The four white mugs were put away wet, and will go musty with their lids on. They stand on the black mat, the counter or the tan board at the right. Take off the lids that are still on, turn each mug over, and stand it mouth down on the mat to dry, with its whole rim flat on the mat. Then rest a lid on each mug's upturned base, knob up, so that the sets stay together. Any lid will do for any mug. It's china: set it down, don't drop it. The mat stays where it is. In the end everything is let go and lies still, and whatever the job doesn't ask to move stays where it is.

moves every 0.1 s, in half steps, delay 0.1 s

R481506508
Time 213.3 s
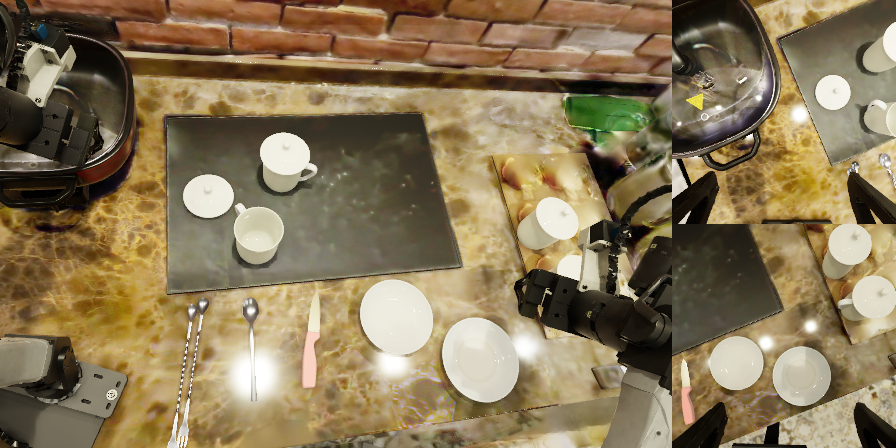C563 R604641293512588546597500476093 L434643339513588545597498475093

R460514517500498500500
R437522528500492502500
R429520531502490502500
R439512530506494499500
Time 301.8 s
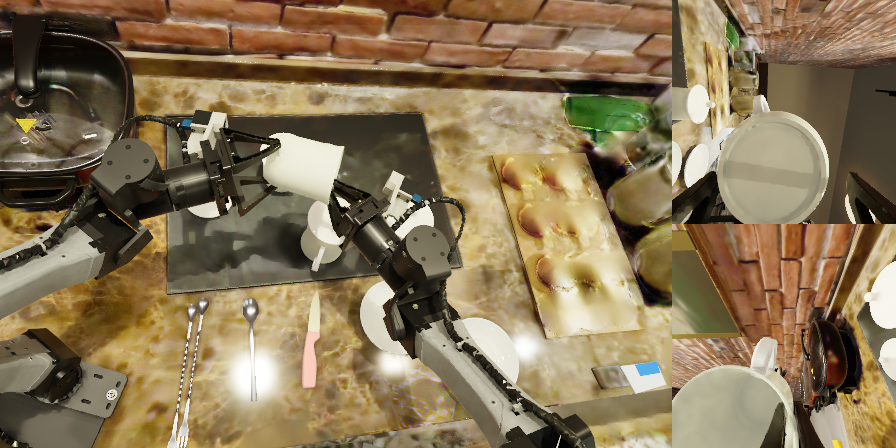C563 R523649336437501578499600498010 L506639334593494535492400505092

L515506510
L509508509
L511510509
L513508508
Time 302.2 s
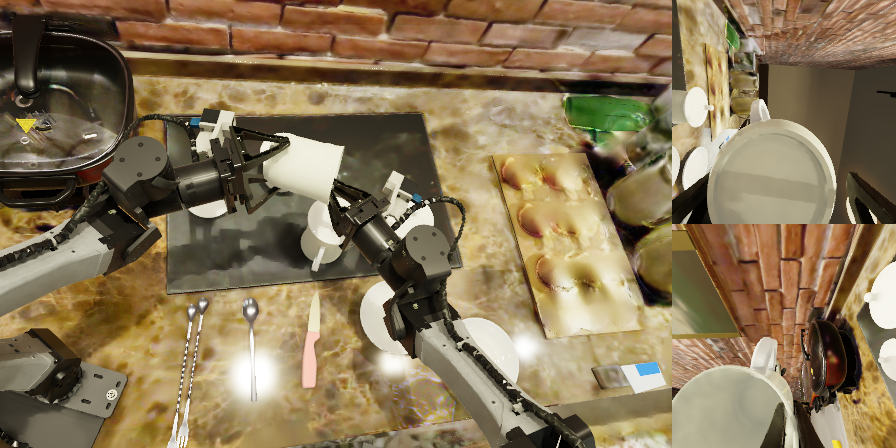C563 R523649336437502578499600497010 L509639335593494536492400505092

L511506507
L505506505
L501508504
L501508504
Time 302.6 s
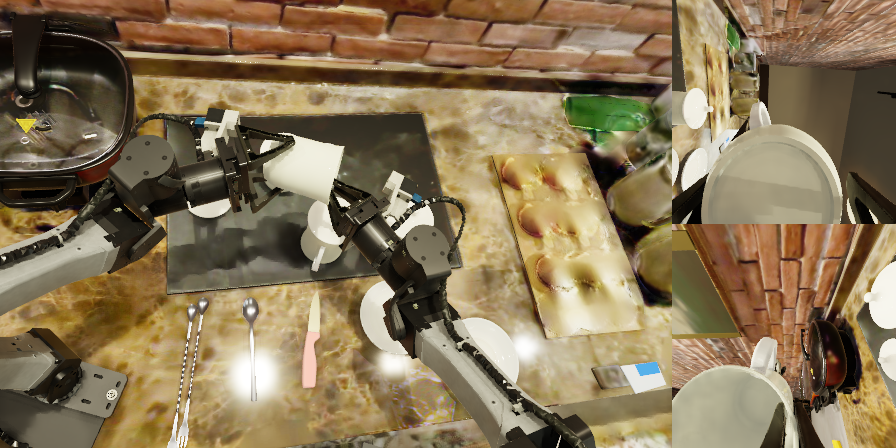C563 R523649336437502578499600497010 L510639336593495536492400505092

L500508502
L500506502
L500506502
L500506502
L500506502
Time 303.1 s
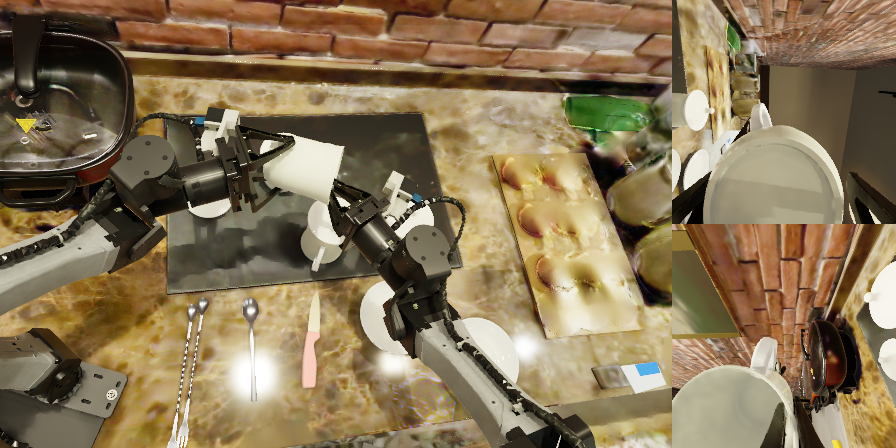C563 R523649336437502578499600497010 L510640336593495537493400503092

L500504500
hold
hold
hold
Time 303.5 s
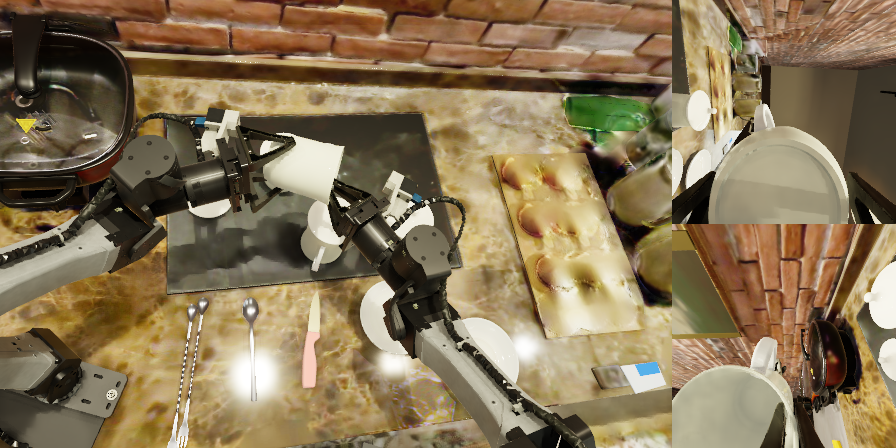C563 R523649336437502578499600497010 L510640336593496537494400504092

hold
hold
L498498500500500498460
L498498500500502498460
L498498500500500498460
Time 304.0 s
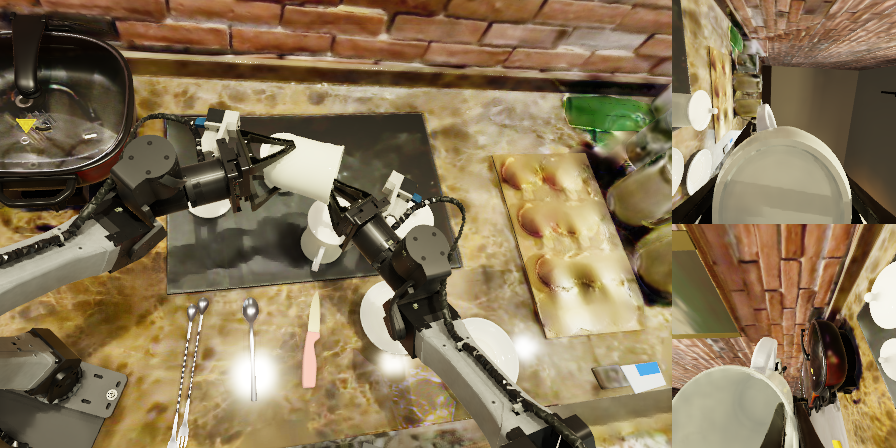C563 R523649336437502578499600498010 L510641336593496537494400504078

L500498498500502498460
L502498498500502498460
R517498494500500500534 L480500505
R535496488500500500534 L463502511
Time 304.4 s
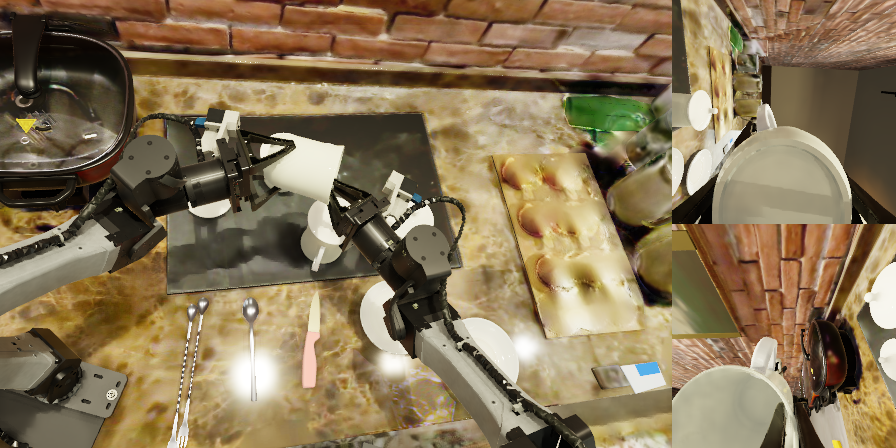C563 R523648336437501578499600498013 L510641336593496537494400504078

R548500482501498490525 L455518508507504509490
R558520481497496478500 L454532500517508520490
R552530483500496466500 L461552495522508533490
R530554484494490452500 L476548483529514539490
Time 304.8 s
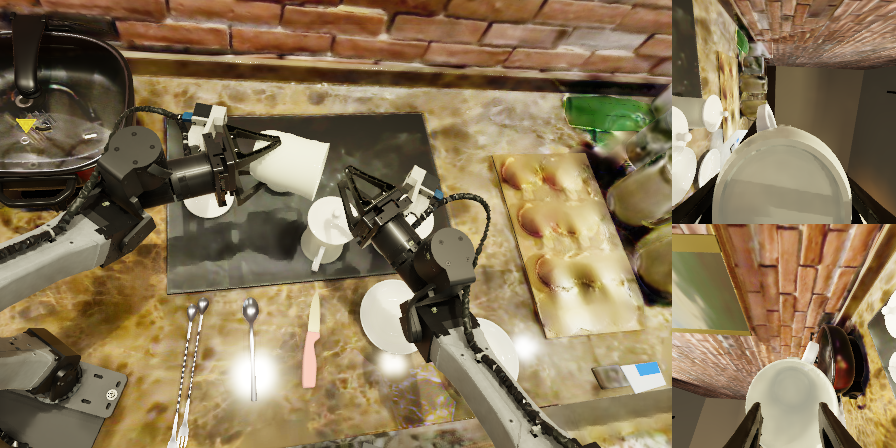C563 R531639334438495578502600508043 L504645339593501536500400504078

R506582497485486445500 L489530473537520540490
R499592504482486442500 L491518473541522539490
R497596506482488440500 L491508477545522539490
R493600507482488440500 L490504481547522536490
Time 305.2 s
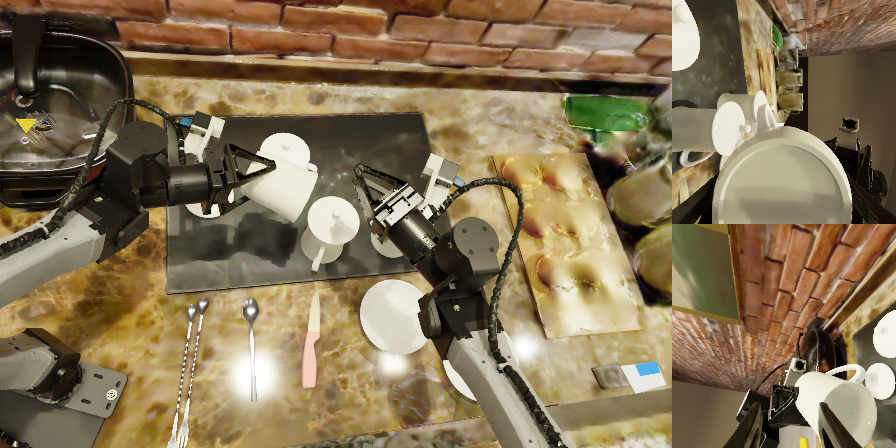C563 R533636333435502576523596516043 L502657337593521530523403496078

R491606509480490438500 L490506481547522536490
R489612509478490438500 L490510481545522537490
R491616509478490438500 L492512483543522539490
R489616505478490438500 L492514487543520539490
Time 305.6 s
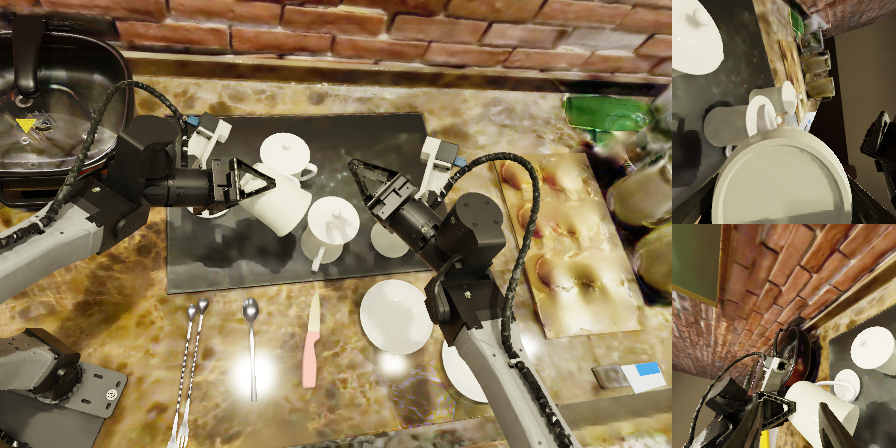C563 R532636335435514574545586523043 L501663335590536526541411479078

R491614505478492440500 L493516489543520539490
R493612505478492440500 L496524488541520539490
R495610505478494440500 L496528488540520541490
R499610504478494440500 L497528492540520541490
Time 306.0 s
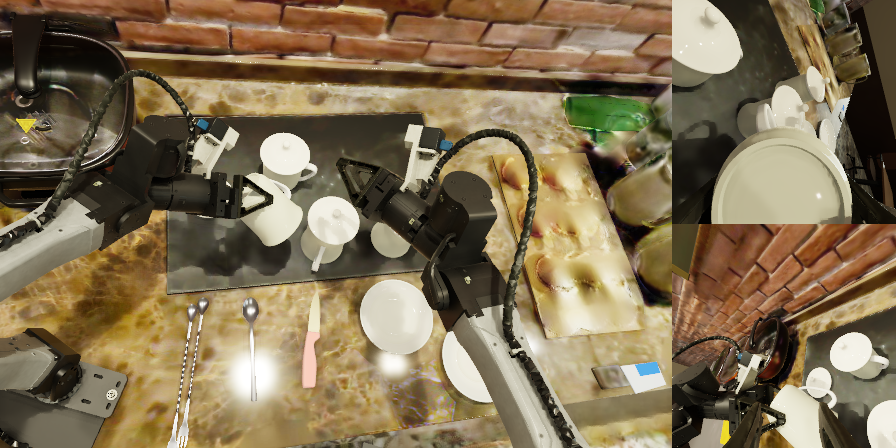C563 R529638337437527573564571529043 L499669333583550525556426462078

R498610502480494440500 L496528497540518541490
R500610502480494440500 L494526499540518541490
R500608500478494440500 L494526501540518541490
R500606500478494440500 L494526501538518542490
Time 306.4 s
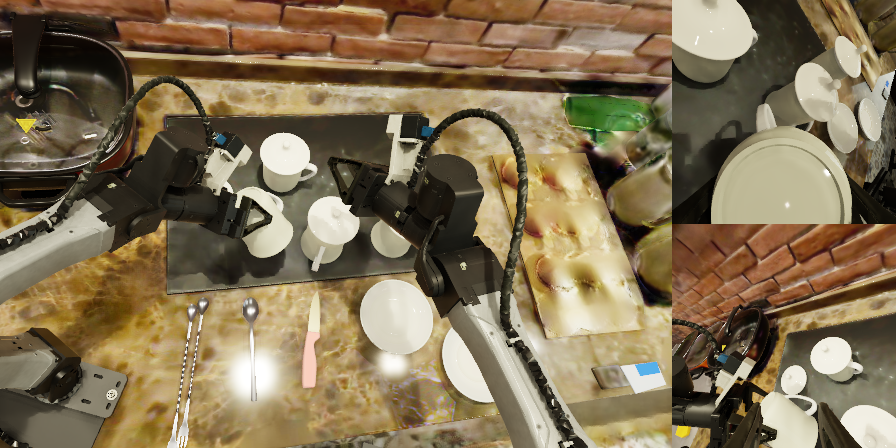C563 R527639339443537573578553534043 L498677331572564526566447447078

R502604498479494442500 L496524502537518540490
R504606498479496442500 L497524504537516540490
R504606498479496442500 L495524507537516540490
R504604498479496444500 L495524509537516540490
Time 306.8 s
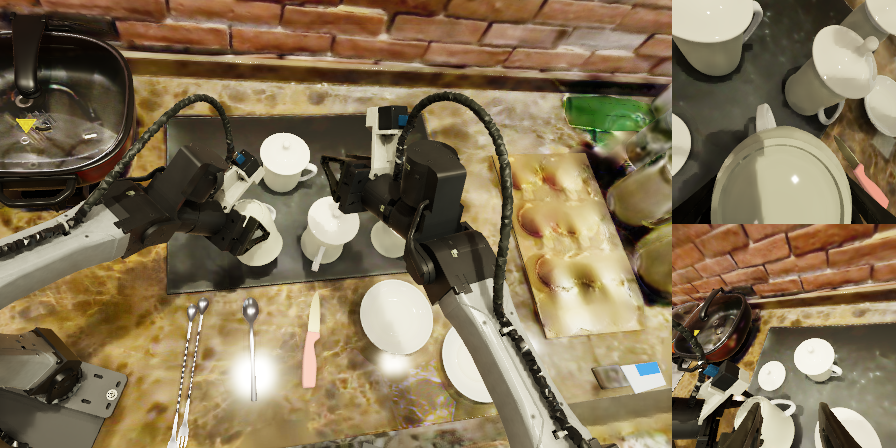C563 R525640341451546574587533537043 L497684329560575529570470435078

R505602495479496448500 L495532511535514536490
R509600493478498452500 L495534511530510528490
R511598493477498459500 L493536511525508523490
R511594493476498467500 L493526511520504516490
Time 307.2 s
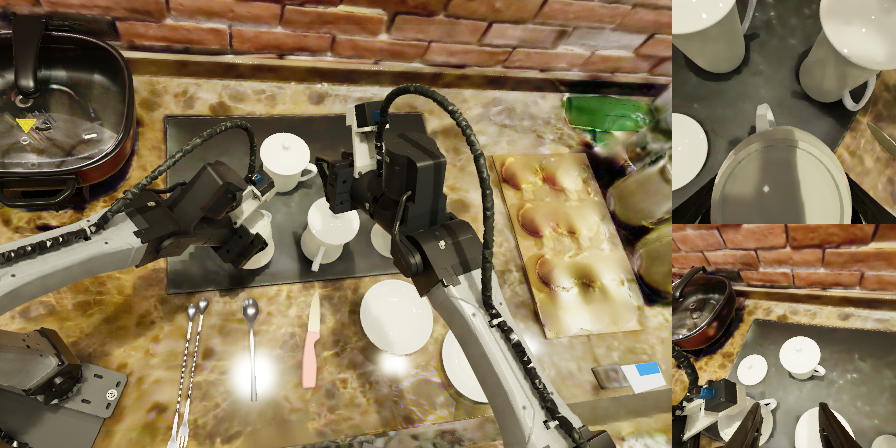C563 R524642342459553575591514540043 L496691328547581535567493426078

R509592493476500471500 L500520512515504508490
R507592493475500475500 L504514512512502500490
R503590492475500477500 L505512511510502497490
R501590492475500477500 L505512507508502497490
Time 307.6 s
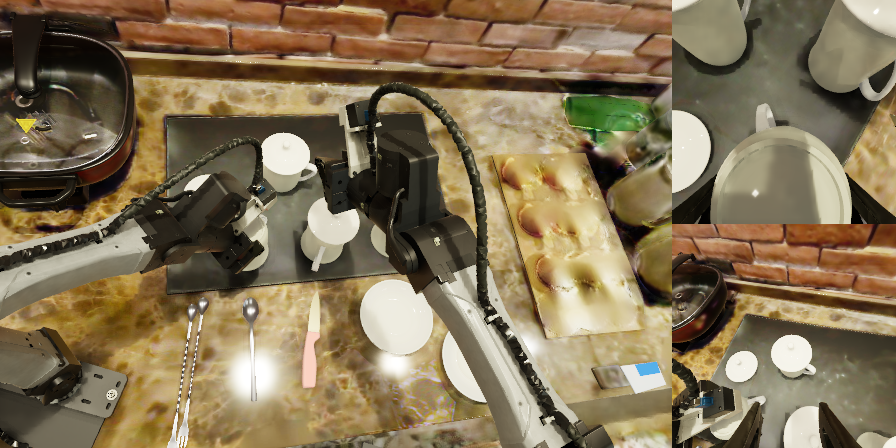C563 R524643342463554575591507540043 L495695329544582537567498426078

R503590492475500479500 L507510507508502497490
R503588492475500479500 L507510507508500497490
R503588494473500479500 L505510507508500497490
R505586491473500481500 L505506507506500497490
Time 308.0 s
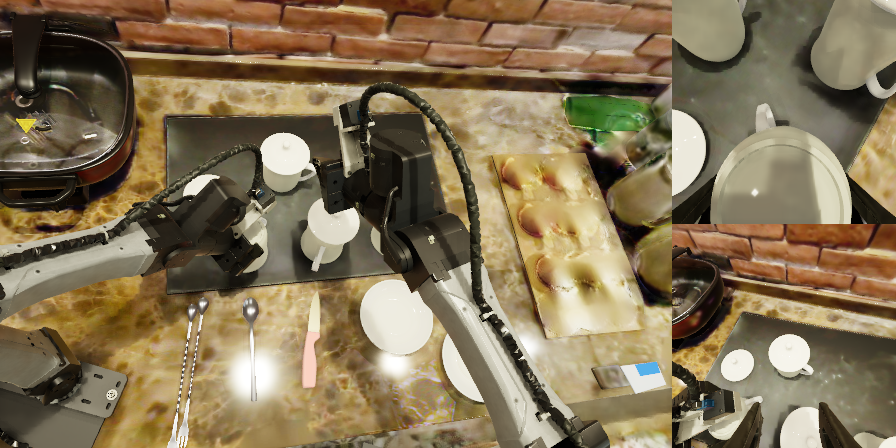C563 R523643343465555576591503541043 L495698329544582538567499425078

R505586489474500483500 L505504505
R506588487472500485500 L502504504
R506588487472500485500 L500504502
R506580487474500487500
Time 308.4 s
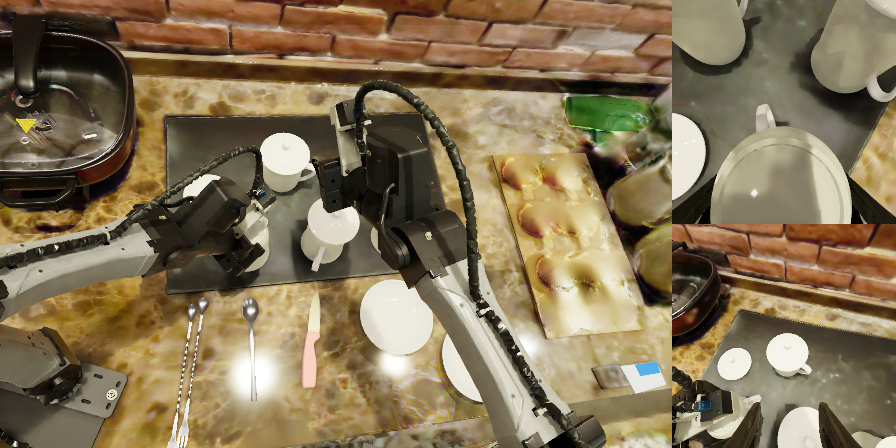C563 R523645343466558574591501541043 L496698330545581539567499425078

R506560487481500490500
R504536487487500496500
R503518492494500497500
R501508496
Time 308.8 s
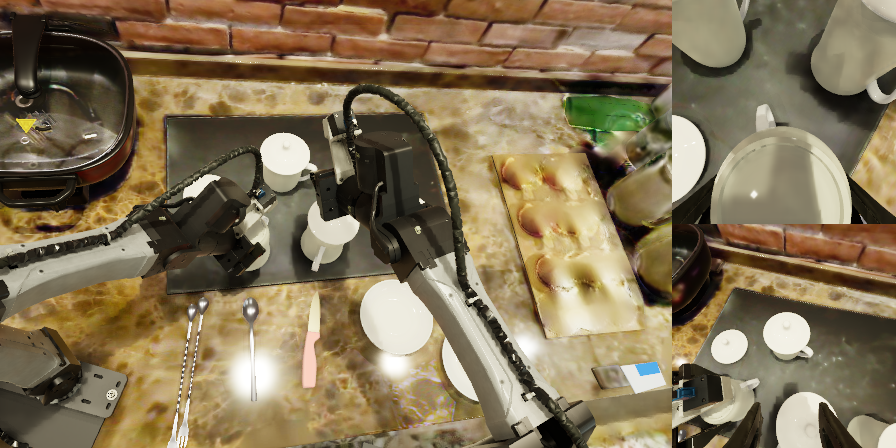C563 R524653342469566569591501541043 L496698330545580539567499425078

hold
L498504498
L498502498
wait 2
L498502498
R495506511 L491484493500500502515
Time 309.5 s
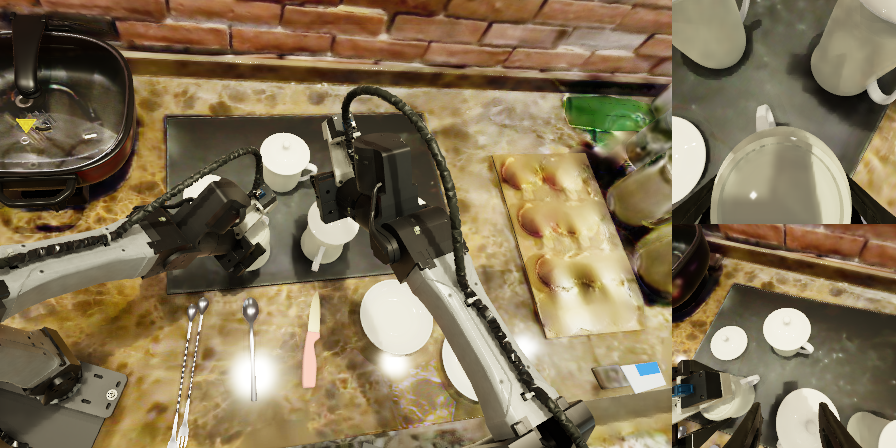C563 R524654341469567568591501541043 L496698330545580540566499425078

R491512521 L484466488500500502515
R482520537 L475440481500500500514
R478522547 L470416474
R478506547506500503500 L475418477
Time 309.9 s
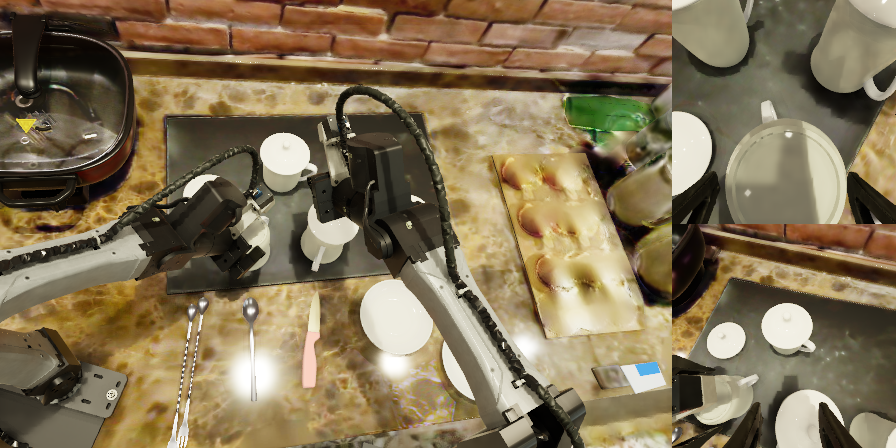C563 R523659343470569566591501541043 L495694329545579541567500425092

R476494551511500505507 L466422490494496503500
R473490558513500506507 L452434502487492506500
R472494562513500506500 L443438509485490506500
R470504564511500505500 L435444524482486504500
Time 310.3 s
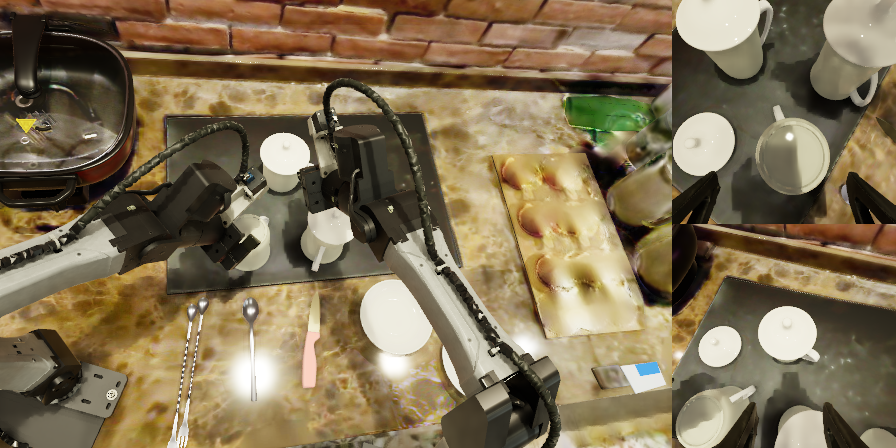C563 R520665351470569566591501541049 L490680331544579543570500429092

R470508564509500505500 L437454530482488504500
R468508567509500505500 L438462538480490503500
R476496549509500505500 L460480521482496502500
R478500547509500505500 L462490521480496503500
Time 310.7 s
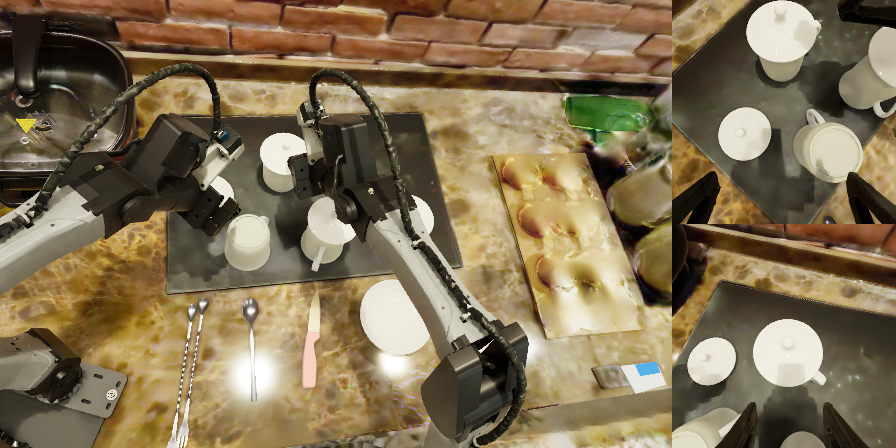C563 R516670358470570565591501541049 L481673339540580544576498435092

R478504547509500505500 L461488527480496503500
R473510558511500505500 L453478546480492501500
R480506545509500505500 L464480533486494500500
R483510538508500503500 L469484524486496498500
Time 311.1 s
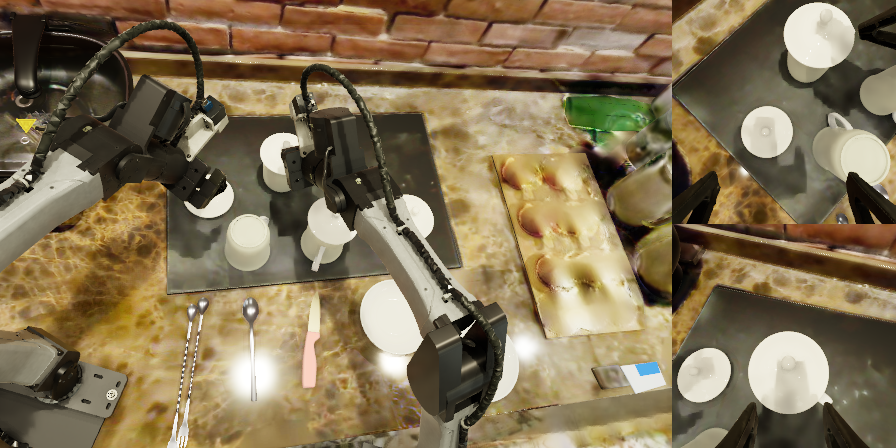C563 R514675364470569566591501541049 L474671348535583542580496441092

R484502534509500505500 L472488516484498498500
R483498538511500505500 L471484526484496498500
R482500537509500505500 L471484524486496498500
R486496530509500505500 L481488508486498498500
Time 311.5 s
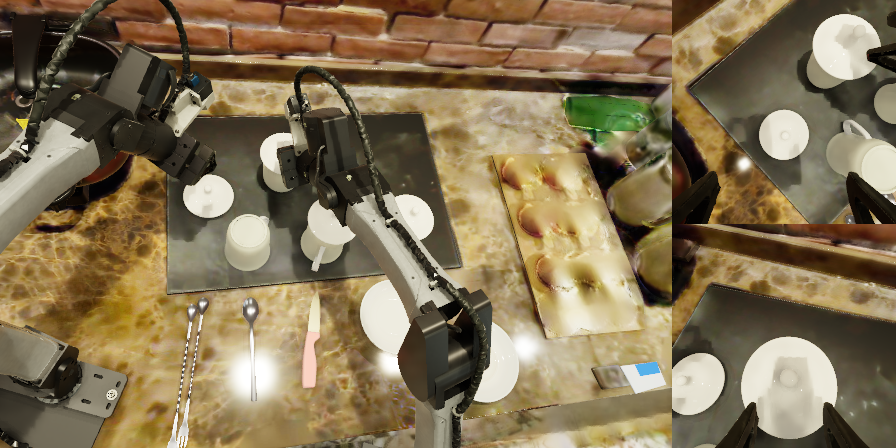C563 R512680368470569566591501541049 L469669355533585541583494444092

R489494526509500505500 L486490500488500498500
R489490524509500505500 L488492500490502497500
R489490524509500505500 L488492502490502497500
R489492524506500503500 L488492502491502495500
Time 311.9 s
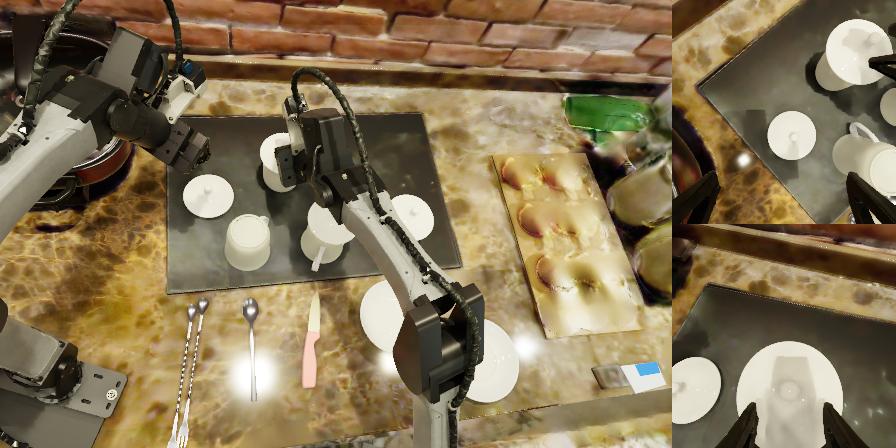C563 R511682369470569566591501541049 L467668358532586539584493446092

R489492524506500503500 L490490501491502495500
R489490524506500503500 L490490499491500495500
R490492519506500503500 L492488503492500497500
R492492517506500503500 L496490499492502497500
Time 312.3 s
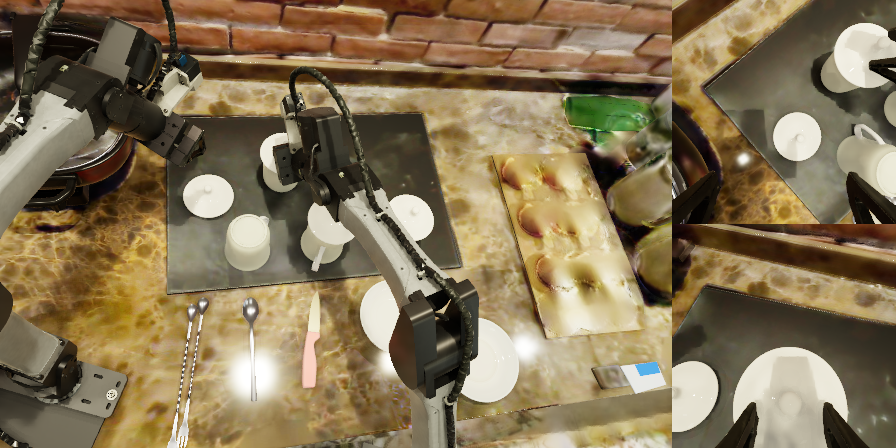C563 R511684371470569566591501541049 L465668360532586539584493447092

R494488515506500503500 L497494492492502497500
R494486515506500503500 L498496488491502495500
R494488513506500503500 L498496486491502495500
R494486513506500503500 L500496488493502495500
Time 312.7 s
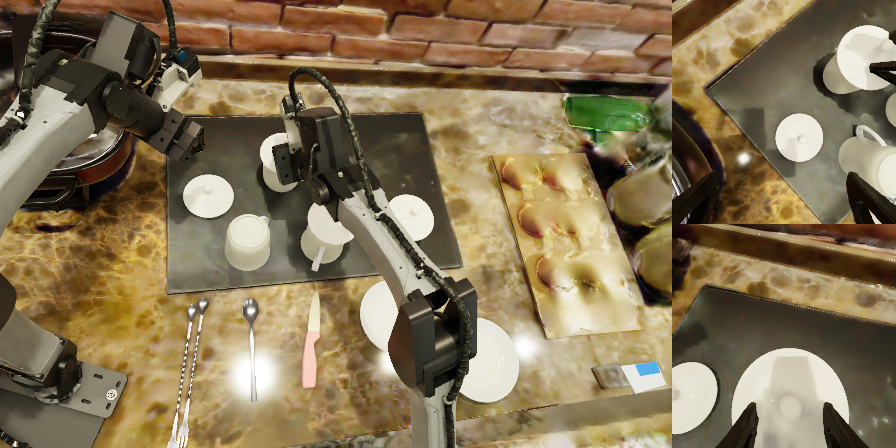C563 R511684371470569566591501541049 L465667361532587538584493446092

R494488513506500503500 L500494488494502497500
R495488511 L501494490494500497500
R495490509 L501494494
R497492506 L499500496
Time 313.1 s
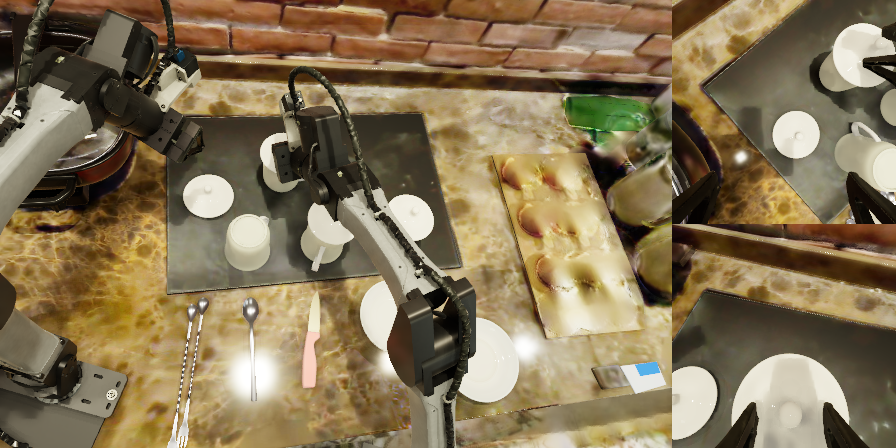C563 R510683373470567568591501541049 L465667360533587536584490446092

R498494502 L499504496
hold
hold
hold
